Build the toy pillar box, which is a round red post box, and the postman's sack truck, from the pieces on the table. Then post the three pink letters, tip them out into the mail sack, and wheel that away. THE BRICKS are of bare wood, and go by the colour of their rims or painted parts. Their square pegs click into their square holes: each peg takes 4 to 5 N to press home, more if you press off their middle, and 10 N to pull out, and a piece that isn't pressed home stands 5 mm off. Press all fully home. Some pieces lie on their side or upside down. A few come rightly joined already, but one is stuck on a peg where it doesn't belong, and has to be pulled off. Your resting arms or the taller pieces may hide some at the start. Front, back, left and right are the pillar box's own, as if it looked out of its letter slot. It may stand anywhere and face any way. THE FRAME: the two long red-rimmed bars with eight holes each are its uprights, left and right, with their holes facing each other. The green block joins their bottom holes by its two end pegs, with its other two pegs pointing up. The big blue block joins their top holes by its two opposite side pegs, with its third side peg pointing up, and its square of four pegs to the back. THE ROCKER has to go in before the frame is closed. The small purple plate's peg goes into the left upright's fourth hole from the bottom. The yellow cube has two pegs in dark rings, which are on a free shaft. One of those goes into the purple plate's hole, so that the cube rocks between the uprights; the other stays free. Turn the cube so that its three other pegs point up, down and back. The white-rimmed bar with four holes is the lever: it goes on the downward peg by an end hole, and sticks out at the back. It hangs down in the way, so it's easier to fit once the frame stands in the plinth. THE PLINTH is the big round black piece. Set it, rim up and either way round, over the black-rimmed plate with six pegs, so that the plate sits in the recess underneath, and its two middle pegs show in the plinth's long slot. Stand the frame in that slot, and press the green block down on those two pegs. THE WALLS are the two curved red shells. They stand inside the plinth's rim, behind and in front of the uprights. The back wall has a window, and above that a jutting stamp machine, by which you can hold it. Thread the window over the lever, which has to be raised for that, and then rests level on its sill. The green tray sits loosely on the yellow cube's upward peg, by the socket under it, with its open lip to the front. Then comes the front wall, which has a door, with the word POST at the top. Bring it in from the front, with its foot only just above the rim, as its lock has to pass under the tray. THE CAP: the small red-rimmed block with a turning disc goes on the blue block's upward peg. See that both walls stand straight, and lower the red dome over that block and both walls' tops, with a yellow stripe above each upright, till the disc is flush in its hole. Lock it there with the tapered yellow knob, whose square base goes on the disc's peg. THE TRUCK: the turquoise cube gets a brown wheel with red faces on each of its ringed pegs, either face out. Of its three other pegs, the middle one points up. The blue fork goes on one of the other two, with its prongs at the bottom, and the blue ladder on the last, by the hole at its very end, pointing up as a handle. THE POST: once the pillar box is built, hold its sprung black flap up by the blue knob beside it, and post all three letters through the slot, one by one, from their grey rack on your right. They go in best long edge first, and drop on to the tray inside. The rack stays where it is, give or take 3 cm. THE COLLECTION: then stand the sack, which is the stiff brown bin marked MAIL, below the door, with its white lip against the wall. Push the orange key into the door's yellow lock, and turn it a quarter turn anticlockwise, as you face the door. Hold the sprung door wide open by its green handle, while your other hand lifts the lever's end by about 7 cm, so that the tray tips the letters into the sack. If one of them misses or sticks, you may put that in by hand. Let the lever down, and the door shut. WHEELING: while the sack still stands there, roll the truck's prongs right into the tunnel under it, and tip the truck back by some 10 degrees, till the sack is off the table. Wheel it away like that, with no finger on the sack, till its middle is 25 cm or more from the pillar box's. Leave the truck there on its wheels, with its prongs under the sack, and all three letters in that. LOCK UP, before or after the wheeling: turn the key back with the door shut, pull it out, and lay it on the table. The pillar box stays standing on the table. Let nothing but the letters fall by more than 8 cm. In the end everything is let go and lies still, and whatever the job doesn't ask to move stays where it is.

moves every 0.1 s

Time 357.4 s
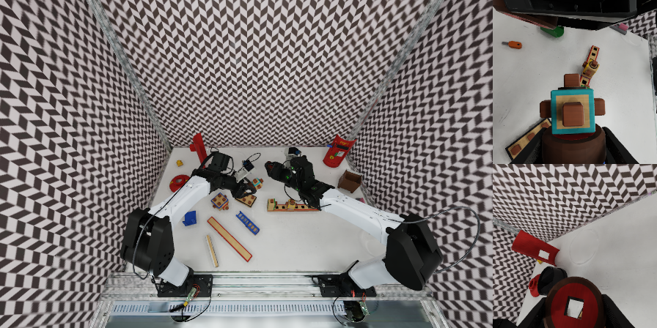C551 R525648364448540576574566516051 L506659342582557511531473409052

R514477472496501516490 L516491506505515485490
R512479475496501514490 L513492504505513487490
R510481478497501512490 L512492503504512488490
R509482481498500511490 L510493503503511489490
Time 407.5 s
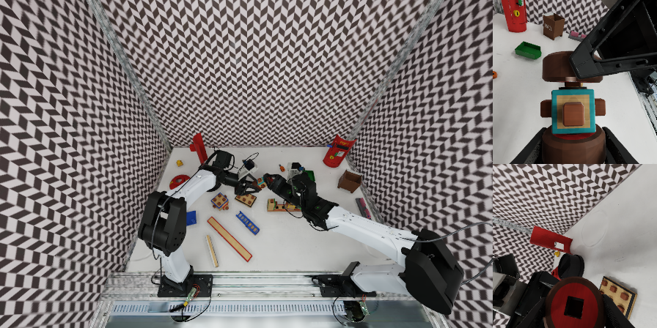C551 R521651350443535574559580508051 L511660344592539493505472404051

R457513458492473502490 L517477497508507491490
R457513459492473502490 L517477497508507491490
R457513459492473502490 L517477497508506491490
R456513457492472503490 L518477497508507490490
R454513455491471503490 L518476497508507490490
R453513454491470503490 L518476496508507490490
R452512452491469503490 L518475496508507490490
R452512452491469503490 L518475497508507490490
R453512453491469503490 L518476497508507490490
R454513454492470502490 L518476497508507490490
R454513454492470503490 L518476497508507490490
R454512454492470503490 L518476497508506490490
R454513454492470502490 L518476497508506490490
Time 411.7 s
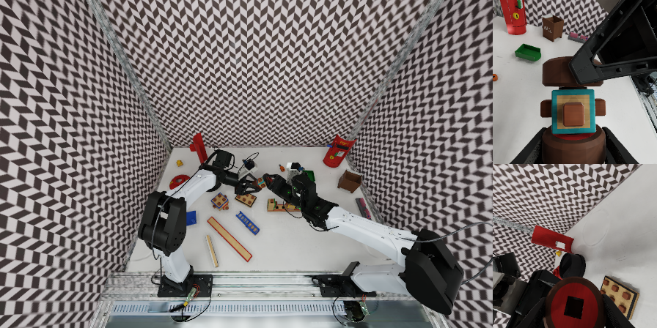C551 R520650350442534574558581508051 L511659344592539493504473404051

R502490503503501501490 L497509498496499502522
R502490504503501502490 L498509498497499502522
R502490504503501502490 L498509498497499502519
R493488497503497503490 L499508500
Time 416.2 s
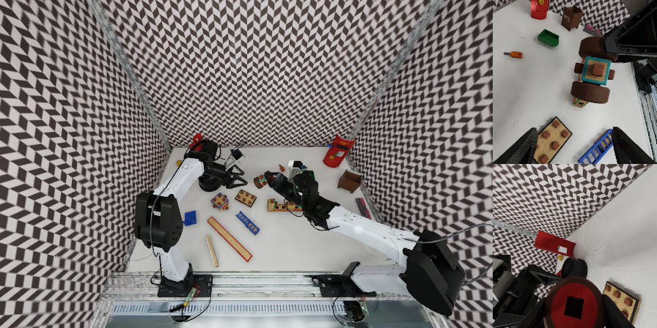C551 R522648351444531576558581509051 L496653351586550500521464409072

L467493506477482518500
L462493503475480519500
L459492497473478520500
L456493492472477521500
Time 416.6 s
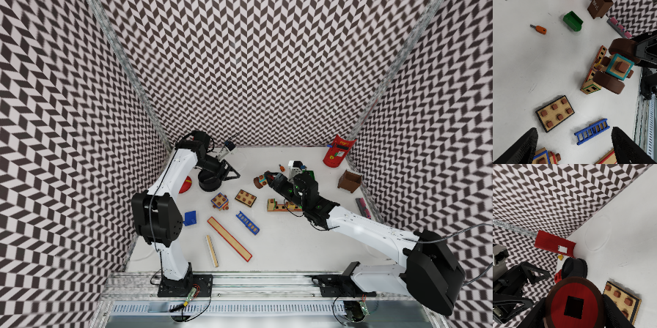C551 R522648351443531576558581509051 L485649355576565506545454424072

L455493486472477521500
L453493482472476521500
L452504479472476521500
L451514478472476521500
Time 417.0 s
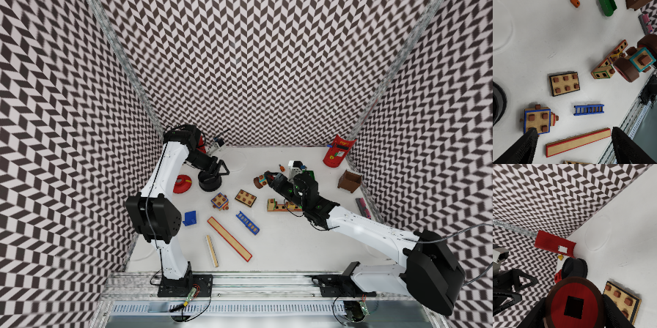C551 R522648351443531576558581509051 L474646354563577507567451444072

L450532478471476521506
L449543480472477522506
L448550477473477522500
L448552475474477522500
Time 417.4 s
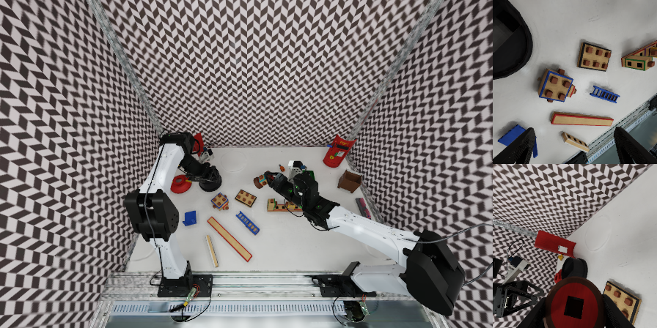C551 R522648351443531576558581509051 L458660348544590496588456479077

L450548474477479522500
L452542475480480522500
L457536475482483520500
L460531475484484518500
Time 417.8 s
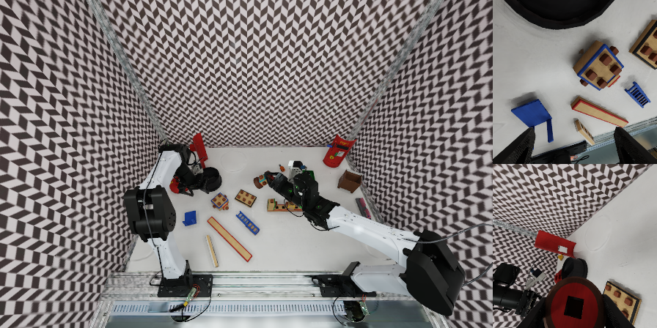C551 R522648351443531576557581509051 L444674341528595484596472504077

L465525476486487516500
L469521476487488515500
L474517478488490513500
L477515478489491512500
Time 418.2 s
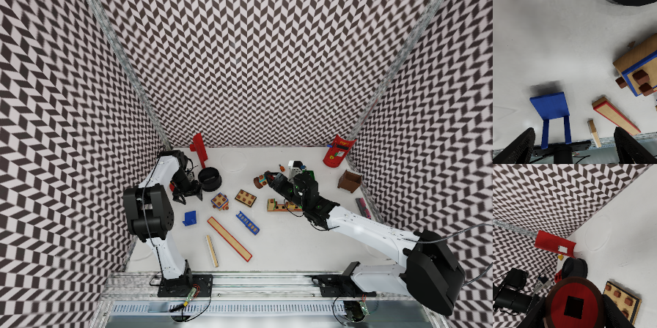C551 R522648351443531576557581509051 L436681335518595476597486518077

L480512479490493511500
L482510480490494510500
L484507482492494508500
L486506482492495507500
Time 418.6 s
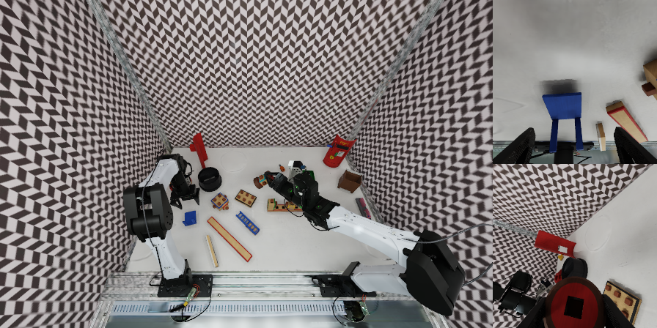C551 R522648351443531576557581509051 L432685332513595472597494524077

L489507483493496506500
L493507485494497504500
L495507487495498503500
L496506488496499502500
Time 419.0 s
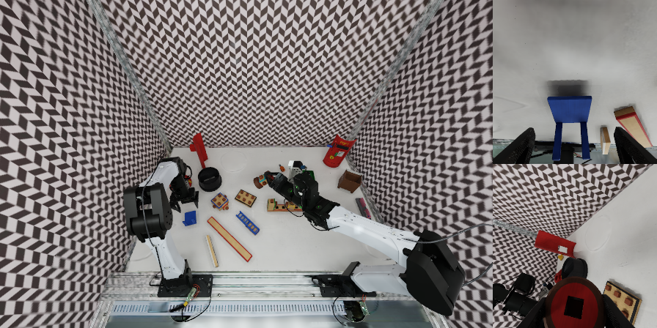C551 R522648351443531576557581509051 L431688330511595470596497527077

L497505489496499502500
L497504490496500502500
L497502490496500502500
L498502490496500502500
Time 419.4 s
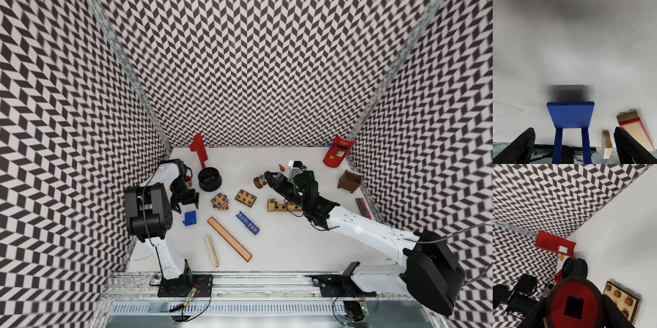C551 R522648351443531576557581509051 L431690329511595470596498527077

L498501490496500501500
L498499490496500501500
L498498491496500501500
L498497490496500501500
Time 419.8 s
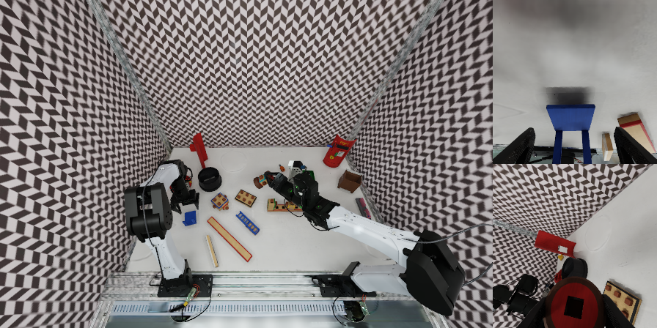C551 R522648351443531576557581509051 L431691329511595470596498527077

L498497490496500501500
L498497489495500501500
L498497490495500501500
L498497490495500501500
L498496490495500501500
L498497489495500501500
L498497490495500501500
L498497490495500501500
L498496490495500501500
L498497490495500501500
L498497490495500501500
L498496490495500501500
L498497489495500501500
L498497490495500501500
L498497490495500501500
L498496490495500501500
L498496490495500501500
L498497490495500501500
L498497490495500501500
L498496489495500501500
L498496490495500501500
L499500492497500501500
L500504495499501501500
L500507491
L500507486497502501500
L500507484496502501500
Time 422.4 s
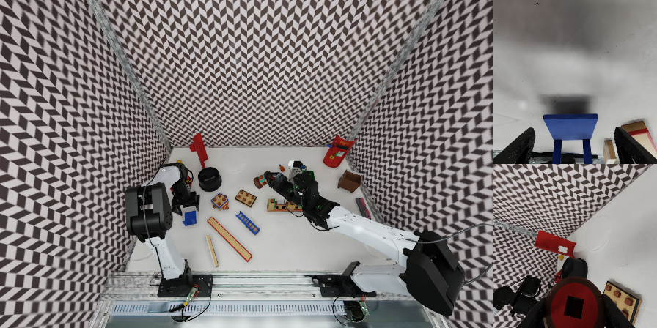C551 R522648351443531576557581509051 L431695328511595470596498527077

L499505487497502501500
L499503489497501501500
L499502491
L499502490498501501500
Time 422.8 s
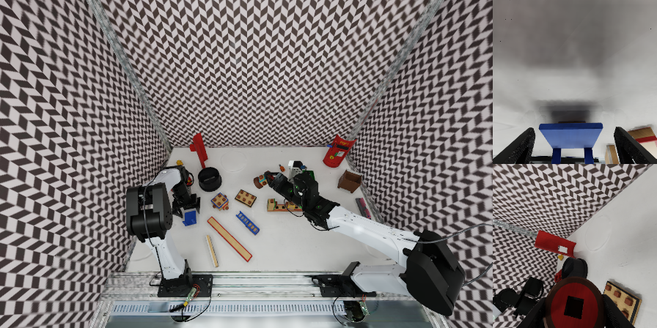C551 R522648351443531576557581509051 L431697327511595470596498527077

L499501490497501501500
L499500490497501501500
L499499492498501501500
L499500491497501501500
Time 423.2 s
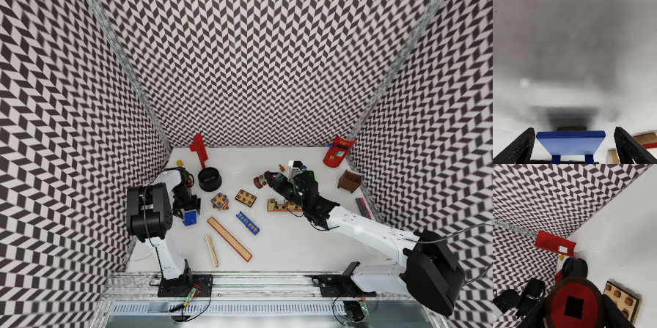C551 R522648351443531576557581509051 L431699326511595470596498527077

L499500490497501501500
L499498491497501501500
L499497491496501501500
L499496491496501501500
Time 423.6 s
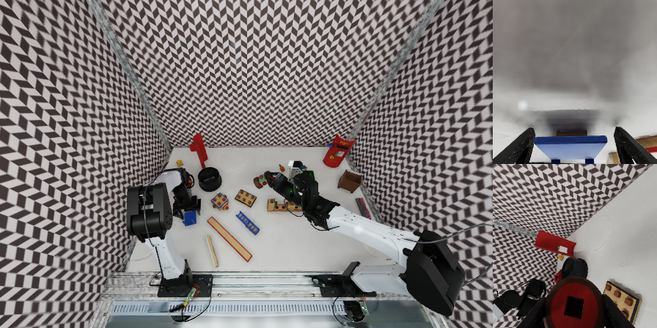C551 R522648351443531576557581509051 L431700326511595471596498527077

L499496491496501501500
L499496491496501501500
L499496491496501501500
L499496491496501501500
L500496491497501501500
L500496492497501501500
L500497494
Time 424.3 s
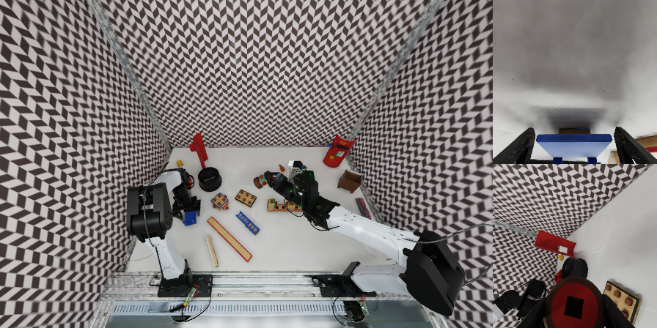C551 R522648351443531576557581509051 L431700325510594469596499527077

L500496496
L500497496
L500497497
L500497497
L500497497
L500497497
L500497497
L500497497
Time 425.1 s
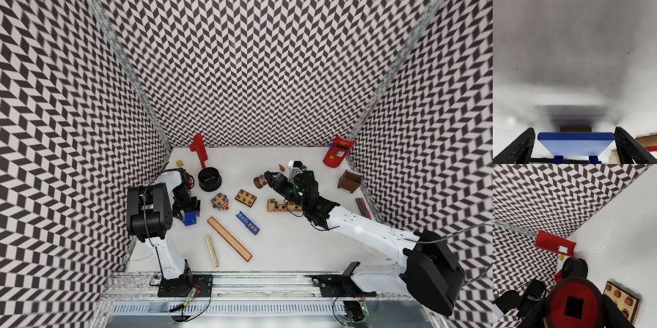C551 R522648351443531576557581509051 L431699324509594468596500526077

L500497498
L500498499
L500498500
L500498500
L500498500
L501498500
L501498500
L501498501
L501499502
L502498502500500499500
L502497503
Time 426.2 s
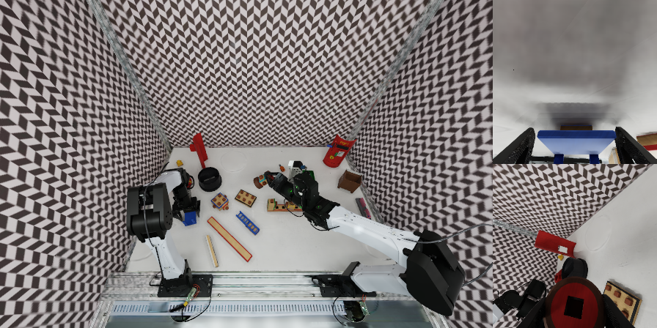C551 R522648351443531576557581509051 L431699323509594467596500526077

L502498503
L501498504
L501498504
L501498505
L501498505
L501498505
L501499505
L501499505
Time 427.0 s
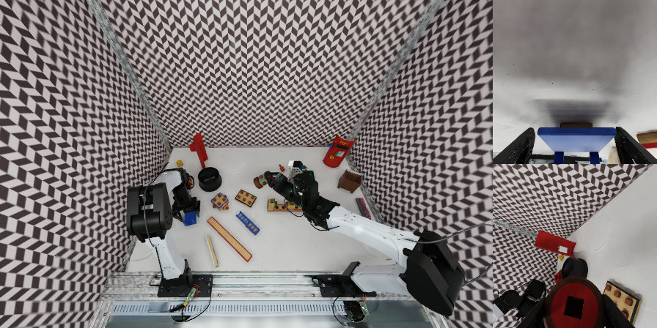C551 R522648351443531576557581509051 L431699323509594466596500526077

L501499504
L501499504
L501499504
L501499504
L501500503
L501500503
L501500502
L501500502
L501500502
L501500502
L501500502
L501500502
hold
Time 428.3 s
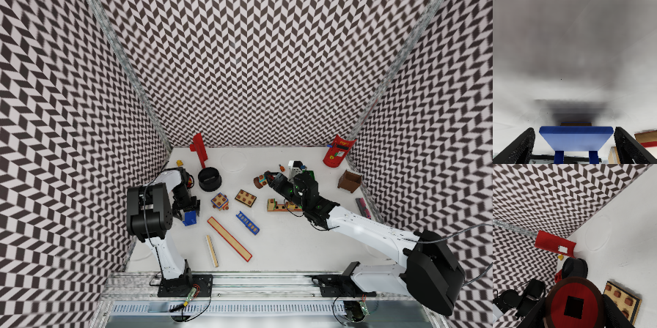C551 R522648351443531576557581509051 L431698324509594467596500526077

hold
hold
hold
L501501500500500500460
L501501500500500500460
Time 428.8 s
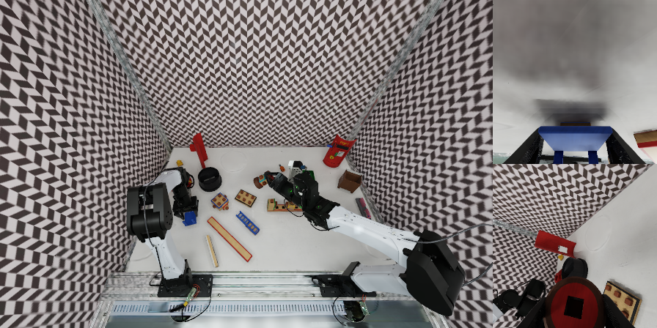C551 R522648351443531576557581509051 L431698324509594467597500526056

L500501500500500500460
L500501500500500500460
L500501500500500500460
L500501500500500500460
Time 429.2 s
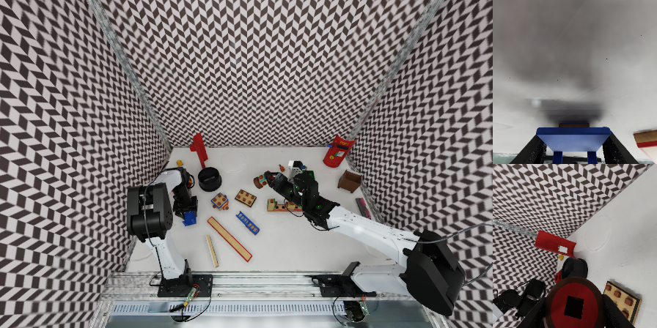C551 R522648351443531576557581509051 L431698324509594467597500526052

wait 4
L500497500
L500492500
L500486500
L500481500
L501475499
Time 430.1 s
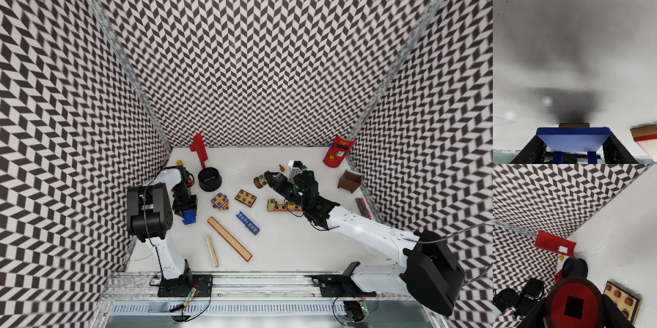C551 R522648351443531576557581509051 L431696325509594467597500526052

L501470498
L505463501504504497490
L509457505507507495490
L516450509512511492490
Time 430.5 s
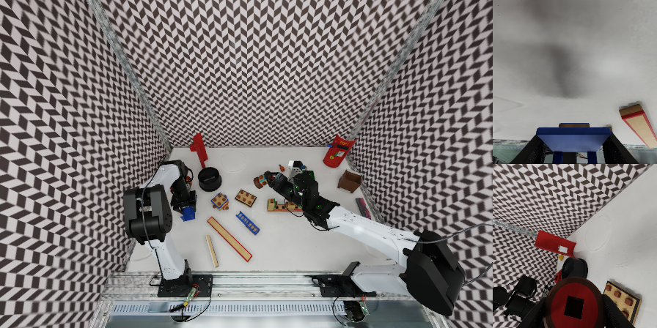C551 R522648351443531576557581509051 L432688327510595470597496522052

L521447512514515490490
L528454514518520487490
L533462516521524485490
R506496500499497498490 L539475519526529483490
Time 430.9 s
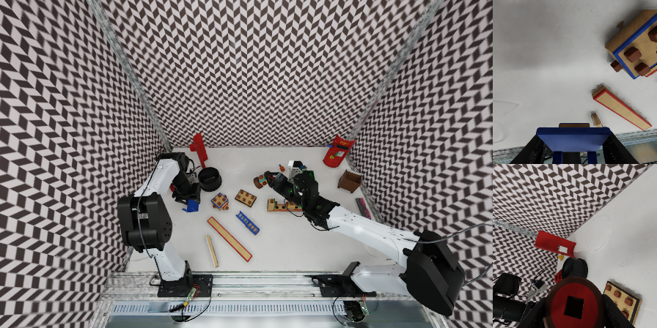C551 R522648351443531576557581509051 L440676332517597483599483501052

R512492500499494497490 L543483525530533482490
R520485496498488495490 L546486528535536481490
R526480491498484493490 L547486530537537482490
R532473475497477493490 L547482530539538482490
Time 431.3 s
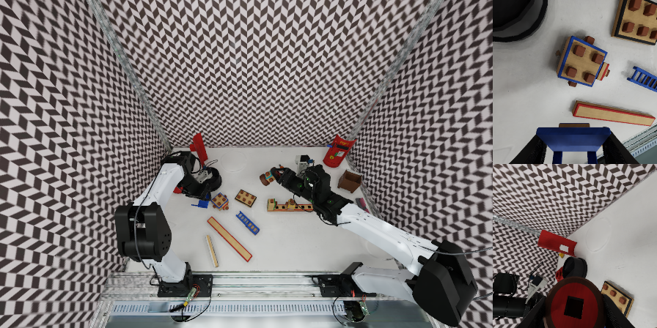C551 R528643352440532573558580512051 L452674336529596498591472468052

R535471459495470493490 L548477529541538483490
R534471443494467496490 L548473526543538484490
R529472432494466498490 L549469523544538484490
R514487432496463498490 L548465519545538485490
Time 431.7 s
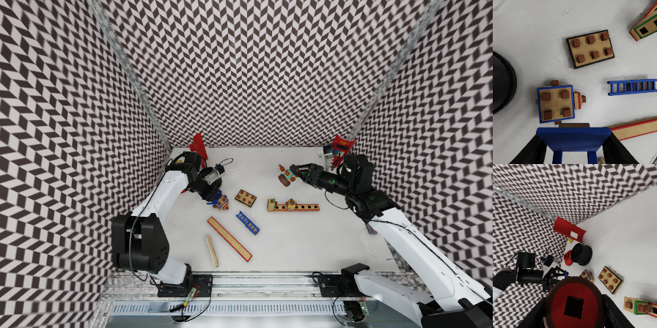C551 R544625341425532558556578529051 L467670341547587516564479426052

R502498437499462496490 L548461517546538485490
R486517456504461493490 L547459511547537486490
R476528471509462491490 L546456507548537486490
R472535485513464491490 L544454501549536487490
